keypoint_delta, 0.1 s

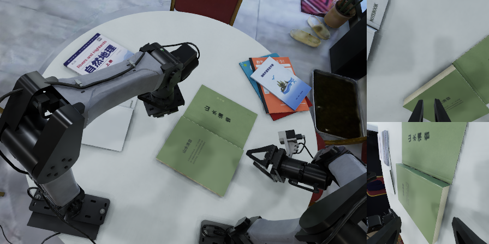R 313 639 180, -64 64 42, 61 76 -22, 70. L 35 612 303, 12 99 5, 93 -12 35, 16. Camera 717, 13 90 41, 99 -15 0

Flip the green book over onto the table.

R503530496491466502464475510 L524528501501500483512498481
